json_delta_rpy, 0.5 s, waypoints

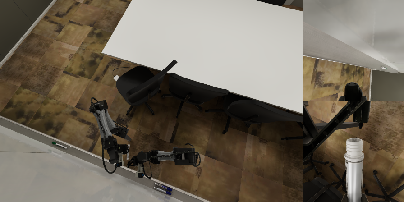R 121 -126 134, -5 47 -88, 28 -84 -47, 13. L 206 -77 108, 61 -65 -45, 11 -49 86, 17. Camera 92 55 1305, -33 -12 -94, -34 94 0

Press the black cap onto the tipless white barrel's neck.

{"right": {"grip": 0.00}, "left": {"position": {"x": 3.3, "y": 0.1, "z": 20.6}, "rotation": {"roll": -3.5, "pitch": -0.6, "yaw": 2.2}, "grip": 0.00}}
